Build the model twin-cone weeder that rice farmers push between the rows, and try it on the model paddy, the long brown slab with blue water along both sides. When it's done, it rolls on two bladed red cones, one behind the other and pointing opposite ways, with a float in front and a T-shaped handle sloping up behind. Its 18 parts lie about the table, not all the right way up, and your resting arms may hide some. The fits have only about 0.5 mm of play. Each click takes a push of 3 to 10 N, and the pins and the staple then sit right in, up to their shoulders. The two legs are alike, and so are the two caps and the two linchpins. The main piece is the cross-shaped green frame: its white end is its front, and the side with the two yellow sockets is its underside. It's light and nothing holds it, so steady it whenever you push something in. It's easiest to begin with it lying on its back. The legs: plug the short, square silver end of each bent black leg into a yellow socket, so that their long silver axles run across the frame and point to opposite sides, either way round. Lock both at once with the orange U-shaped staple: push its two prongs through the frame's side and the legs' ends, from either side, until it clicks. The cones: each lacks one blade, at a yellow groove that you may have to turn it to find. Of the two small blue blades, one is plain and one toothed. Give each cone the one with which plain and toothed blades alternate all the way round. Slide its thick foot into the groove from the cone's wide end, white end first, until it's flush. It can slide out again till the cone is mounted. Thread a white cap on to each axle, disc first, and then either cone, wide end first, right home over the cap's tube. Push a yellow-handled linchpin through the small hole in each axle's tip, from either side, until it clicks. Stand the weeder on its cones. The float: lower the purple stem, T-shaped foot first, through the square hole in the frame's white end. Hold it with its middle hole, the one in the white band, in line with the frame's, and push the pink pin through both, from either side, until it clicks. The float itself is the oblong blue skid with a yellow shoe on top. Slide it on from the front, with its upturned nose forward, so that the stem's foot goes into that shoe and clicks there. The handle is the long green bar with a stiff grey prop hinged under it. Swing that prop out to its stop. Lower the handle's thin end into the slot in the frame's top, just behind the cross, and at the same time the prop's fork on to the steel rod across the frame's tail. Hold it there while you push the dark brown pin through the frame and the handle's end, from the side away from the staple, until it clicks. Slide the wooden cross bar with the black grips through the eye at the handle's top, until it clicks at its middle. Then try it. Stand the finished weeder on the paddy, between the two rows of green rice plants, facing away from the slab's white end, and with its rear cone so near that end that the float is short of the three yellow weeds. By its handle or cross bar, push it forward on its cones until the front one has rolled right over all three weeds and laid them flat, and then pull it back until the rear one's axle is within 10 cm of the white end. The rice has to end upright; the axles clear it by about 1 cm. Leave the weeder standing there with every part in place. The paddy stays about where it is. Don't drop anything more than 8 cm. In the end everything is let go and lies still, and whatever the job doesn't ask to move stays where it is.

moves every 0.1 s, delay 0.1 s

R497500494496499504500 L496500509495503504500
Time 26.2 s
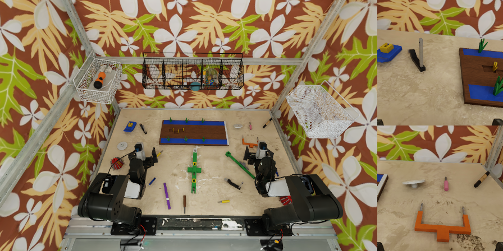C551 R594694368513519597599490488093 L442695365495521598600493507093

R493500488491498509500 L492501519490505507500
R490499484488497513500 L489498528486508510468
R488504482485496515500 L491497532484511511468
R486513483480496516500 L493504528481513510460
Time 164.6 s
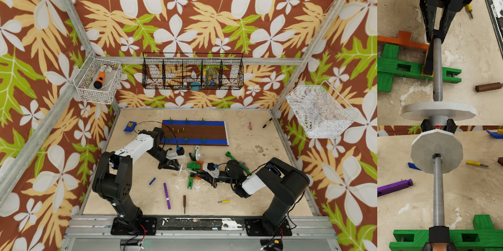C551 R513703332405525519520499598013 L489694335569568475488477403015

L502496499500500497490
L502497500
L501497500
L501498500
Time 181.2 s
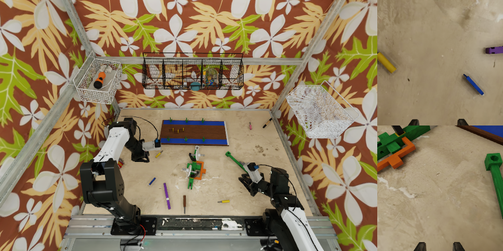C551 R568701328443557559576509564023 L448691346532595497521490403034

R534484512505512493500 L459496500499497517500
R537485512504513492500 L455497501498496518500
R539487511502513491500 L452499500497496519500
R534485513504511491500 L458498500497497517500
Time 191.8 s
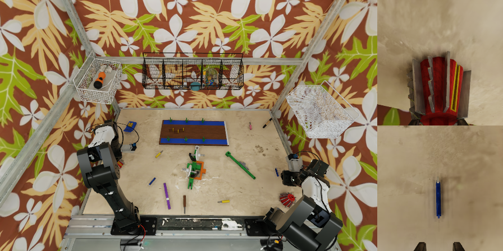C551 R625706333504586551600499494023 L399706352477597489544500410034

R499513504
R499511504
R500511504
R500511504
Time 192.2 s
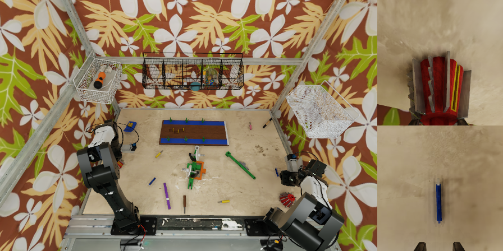C551 R625709334504586551600499494023 L399706352477597489544500410034

R500513504
R500512503
R501512503498499500500
R501511503
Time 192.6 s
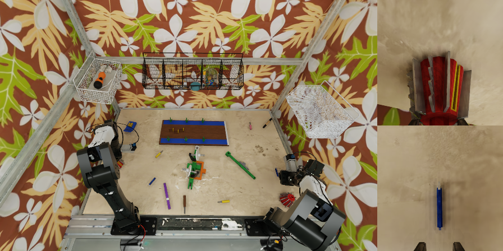C551 R625711335503586552600500494023 L399706352477597489544500410034

R501513503
R500512502
R500512502
R500512503
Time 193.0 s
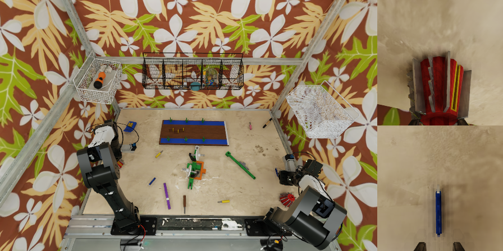C551 R626713336503586552600500495023 L399706352477597489544500410034

R500511502
R501512502
R501512502
R501511501
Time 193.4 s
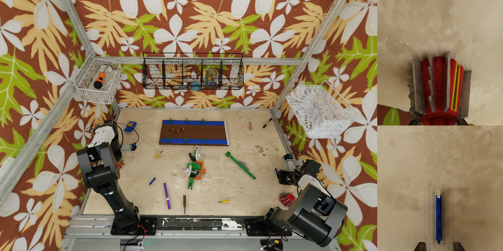C551 R626715338502585552600500496023 L399706352477597489544500410034

R501511501
R501512501
R501511500497501500500
R500512499497501500500
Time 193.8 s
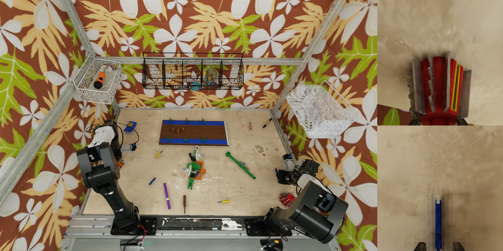C551 R625717339502585552600500496023 L399706352477597489544500410034

R501512499497501500500
R501513499497501500500
R500514498497501500500
R500511498
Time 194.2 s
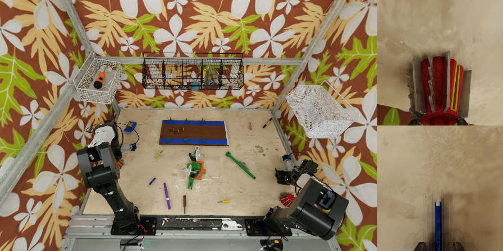C551 R626719339502585552600501496023 L399706352477597489544500410034

R500509498
R500508497497501499500
R500508497497501500500
R499508496496501500500
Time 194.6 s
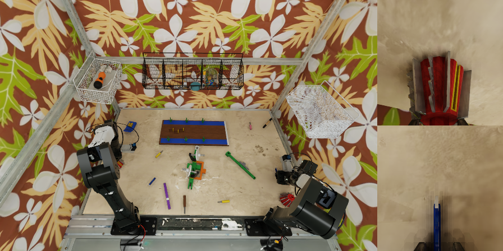C551 R626719339502585553600500496023 L399706352477597489544500410034

R499508496496501500500
R499508496496501500500
R499508496496501500500
R499508496496501500500
R499508495496501500500
R500508495496501500500
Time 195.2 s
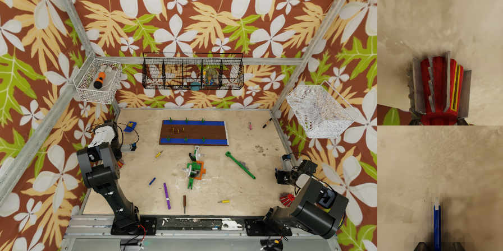C551 R626719340503585553600500495023 L399706352477597489544500410034

R499508494496500500500
R499508494496500501500
R500500500500500500500
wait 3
R499500497
R499500494
R499500494
R499501494
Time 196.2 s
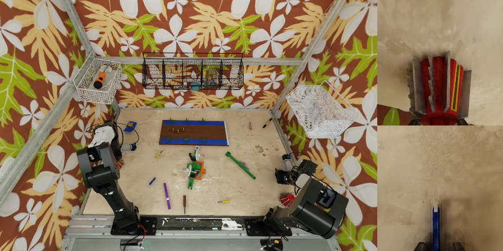C551 R626719340503584553600499495023 L399706352477597489544500410034

R498500496
R498501496
R498501496
R498501496
R498501496
R498501496
R499501496
R499501497
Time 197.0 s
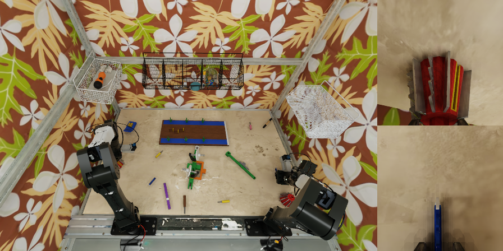C551 R626719339503584554600499495023 L399706352477597489544500410034

R499500497
R499501497
R499501497
R499500498
R499500498
R499501498
R499500498
R499501498
R499501498
R499501498
R499500498
R499501498
R499501498
R499501498
R499500498
R499500499499500500477 L500500500500500500466
R500501499500500500477 L500500500500500500466
R501500500500500500493 L500500500501500500485
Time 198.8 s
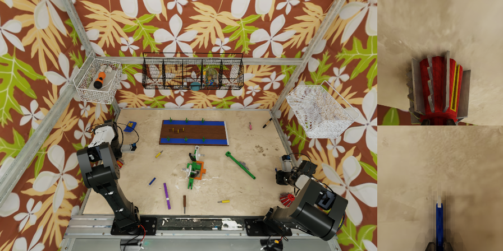C551 R625719339503584554600500496004 L399706352477597489544500410016

L500500500500500500485
R501491500 L500488500500500501485
R501482500 L500476499
R499471500500499499497 L506462500504499500490
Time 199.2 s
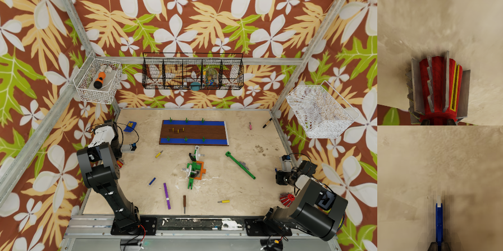C551 R624719338502585552600501496004 L399705352477597489544500410016

R500460504501498498497 L513452497506498498490
R494461505501493496497 L526451493510497496490
R485469504500488496497 L535450491513495494490
R481480501498486497497 L537458492514495494490
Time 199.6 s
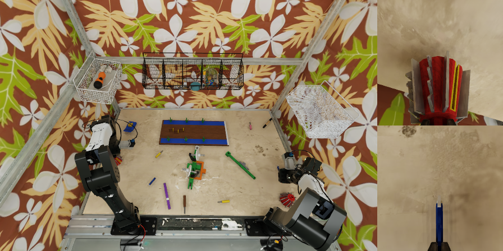C551 R623709338502584554600498499004 L402694352478597496546507411016

R478482501498484497497 L541466491514495491490
R479479503499483495497 L544473490514494489490
R483479506501485495497 L538480490511495490490
R483478506502485495497 L541479492513494489490
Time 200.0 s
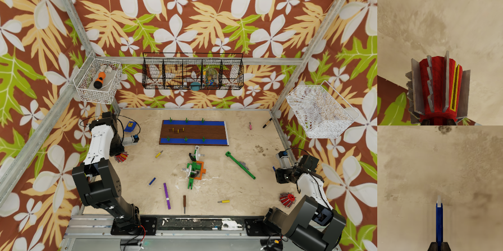C551 R615705337495586550599496517004 L414685350486598510550516415016

R482478506502484495497 L543478493514494487490
R485480506502487496497 L536482494512495489490
R483477507503485495497 L539480496513495487490
R481477506502484495497 L542481496514495486490
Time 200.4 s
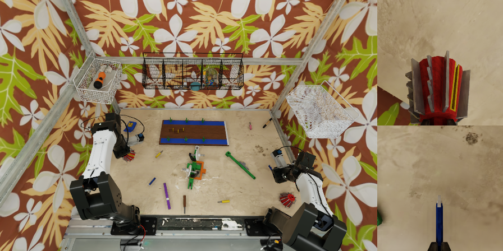C551 R611703337491587549596494528004 L423680349493598518555519419016

R484479506502486496497 L537484497512496487490
R483477506503486496497 L539482497513497485490
R481477505502485496497 L542480499514496484490
R483479505503487496497 L536484499512497486490
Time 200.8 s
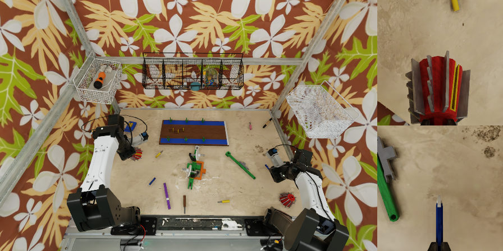C551 R605699337486588546591492542004 L433677347503596527559520422016

R482477505503486495497 L540482499512498484490
R481477504503485495497 L542482500513497482490
R485480505503487496497 L535485500511498485490
R485478505503486495497 L540483500511499482490
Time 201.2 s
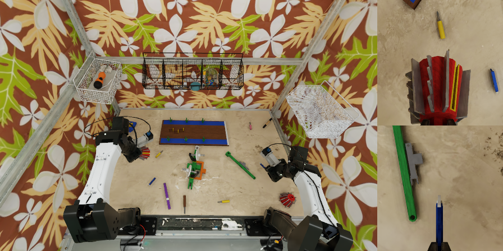C551 R598695337482588545583489555004 L444675345515593534563518424016

R482478504503485495497 L543481501511499480490
R485480505503487496497 L536484501510500483490
R484478504503487495497 L541482500510501481490
R482478503503485495497 L544481500510500479490
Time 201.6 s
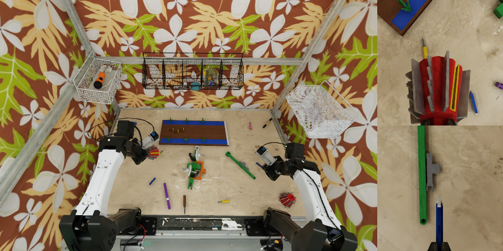C551 R593692337478588542575487565004 L453673344527588539566513426016

R485480504503488496497 L537483501509501482490
R484479504503487495497 L540482500508502480490
R482478503503485495497 L543481501508502478490
R476475503503482495497 L551481499508504475490
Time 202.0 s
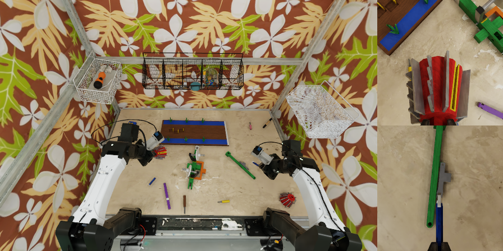C551 R587687337475588540564484575004 L463672343540582541566505425016

R475475504503481495497 L556479498508505473490
R475477503502481494497 L556478499507506472490
R475478502502481494497 L556477500506507472490
R476478502503481494497 L556478499504508471490
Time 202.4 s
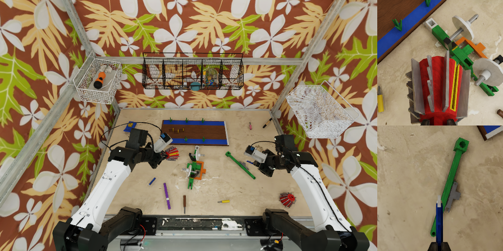C551 R578681337470589536546481587004 L478672341558572539562492422016

R476478502503481495497 L557477499504509471490
R476478502503481495497 L557478498502510472490
R475478502503481495497 L557479498501512472490
R475478502503481495497 L557481498500513473490
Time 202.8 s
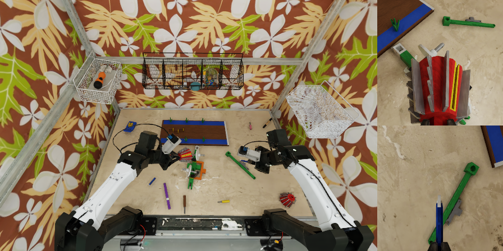C551 R570675337467589531527478594004 L493672339575559531553476418016

R475478502503481495497 L556482496500514473490
R484484502502487496497 L542479497502511479490
R484484502503487496497 L541479497502512479490
R482483501503486496497 L542480496501513479490
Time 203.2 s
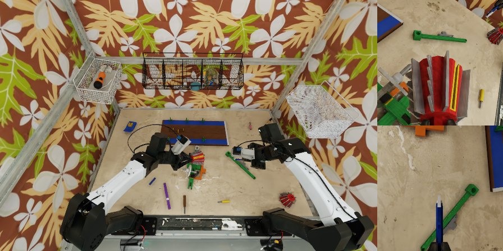C551 R564671336465590526511476596004 L506674339586547520540463416016

R484484502503487497497 L536483495502512482490
R485485503503489497497 L533488493501512483490
R487488502502490497497 L529486494503511484490
R485488502502490497497 L529489493503512485490
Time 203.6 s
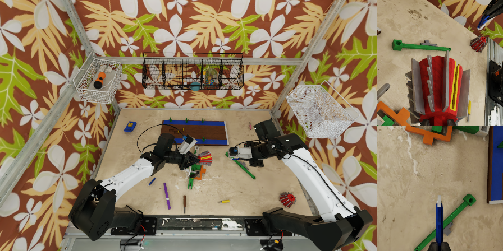C551 R559668336464590523498475597004 L515677339592538510529454416016

R487488503503491498497 L526490492502511486490
R490490502503493498497 L521487493503509487490
R490492502502496499497 L515483494505507489490
R489494503502497499497 L510480494506506491490
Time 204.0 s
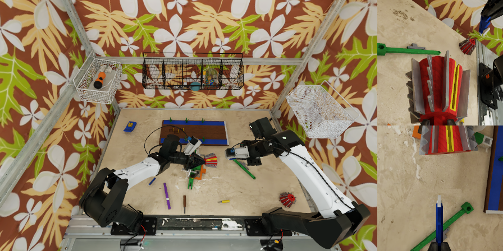C551 R555666336463591521490474596004 L521680338594533503521449416016

R489496504 L507481494506505492490
R489496505 L506483494505504493490
R488495506 L506484494505504494490
R487495507502502501497 L505485494505504495490
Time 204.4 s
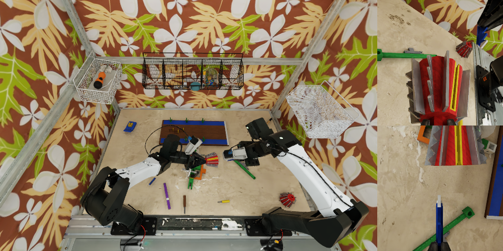C551 R553667334464591519486475596004 L521678338595531503519450416016

R489494508503502501497 L505486494505504495490
R492493509503503501497 L505486494505504495490
R495493509503503501497 L505486494505504495490
R495493509503502501497 L505486494505504495490
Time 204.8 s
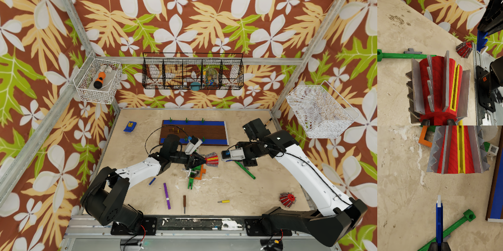C551 R552667334464591519487475596004 L521678338595531503519450416016

R495493509503502501497 L505486494505504495490
R495493509503501501497 L504487494505503495490
R495493509503501501497 L503489496504502496490
R495493508503501501497 L501492498503501497490
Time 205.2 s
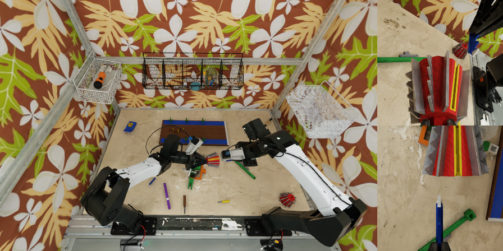C551 R552667334464591519487475596004 L522677337596528501515451414016

R495492508503501501497 L500493499
R495492508503501501497 L500494499
R495492508503501501497 L499495499
R495492508503501501497 L499495499
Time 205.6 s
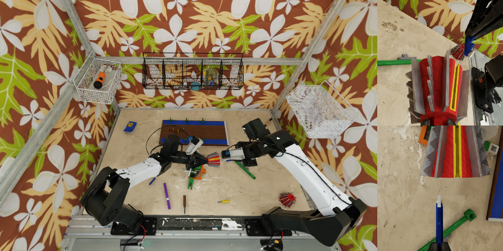C551 R552667334464591519487475596004 L523676337596527501514452413016

R495492508503501501497 L499495499
R496494507503501501497 L499496499
R497497504 L499496499
R498499503 L499496499
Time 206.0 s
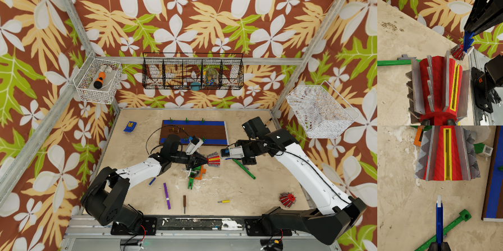C551 R551666336464591521488473596004 L523676337596527501514452413016

R499499502 L499496499
L499496499
L499495499
L499495499
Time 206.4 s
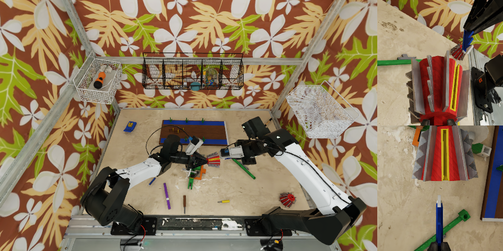C551 R550666336464591521488473596004 L522676337596527501514452413016

L500496500
L500498500
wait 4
R498500502
R497501504501499500497
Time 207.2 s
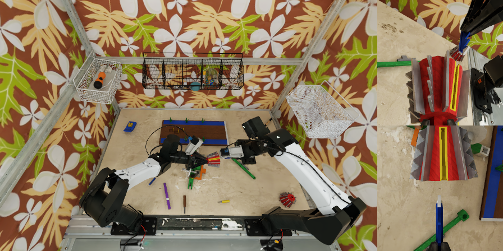C551 R550665337464591522488472595004 L522675337597526501514453413016

R495501504
R494502502
R495501501
R498501500
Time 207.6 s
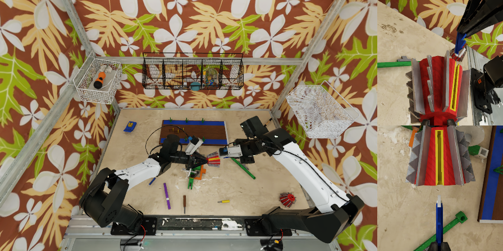C551 R549666338463590522487472595004 L522675337597526501514453413016

hold
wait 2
R497501499
R494501499500499500497
R494501499
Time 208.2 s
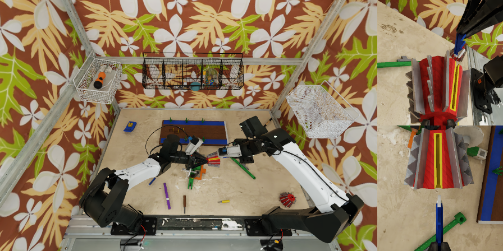C551 R548666338463590522487471595004 L522675337597526501514453413016

R497501500
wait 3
R499501501
R498501501
R498501501
hold
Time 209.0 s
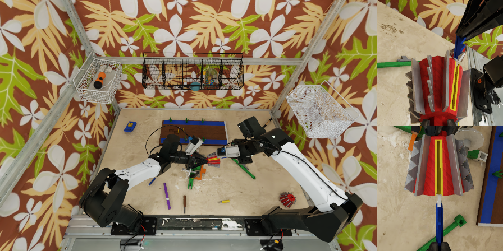C551 R547666338463590522487471595004 L522675337597526501514453413016

hold
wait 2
R497500499
R494501499
R494501499
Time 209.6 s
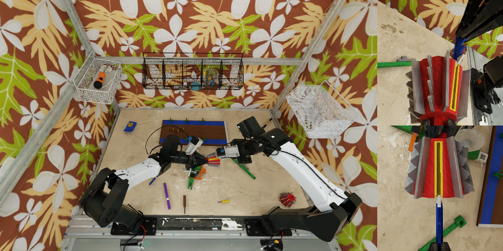C551 R546666337463590522486471595004 L522675337597526501514453413016

R497501500
hold
hold
hold
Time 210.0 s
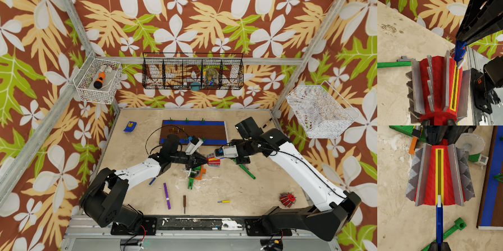C551 R545666338463590522487471595004 L522675337597526501514453413016

hold
R497501500
R494501499
R493502499
R492502500
R492502500
R493502500
